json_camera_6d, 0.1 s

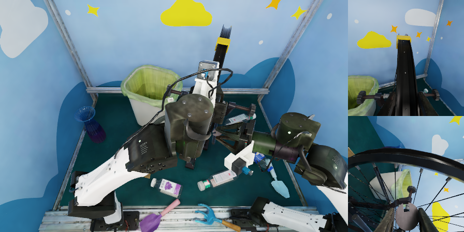R 139 53 511, -87 -18 46, -14 -80 -58, 32. L 95 -77 429, 38 -73 57, 92 26 -28, 29. Camera 870, 3 -62 -79
{"right": {"position": [0.139, 0.053, 0.511], "rotation": [-0.475, 0.573, -0.668, -0.145, -0.799, -0.583], "gripper": 0.032}, "left": {"position": [0.095, -0.077, 0.429], "rotation": [-0.060, -0.636, -0.769, 0.924, 0.256, -0.284], "gripper": 0.029}}

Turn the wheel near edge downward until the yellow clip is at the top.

{"right": {"position": [0.139, 0.053, 0.511], "rotation": [-0.475, 0.574, -0.667, -0.147, -0.799, -0.583], "gripper": 0.027}, "left": {"position": [0.085, -0.061, 0.423], "rotation": [-0.110, -0.604, -0.790, 0.928, 0.222, -0.299], "gripper": 0.026}}
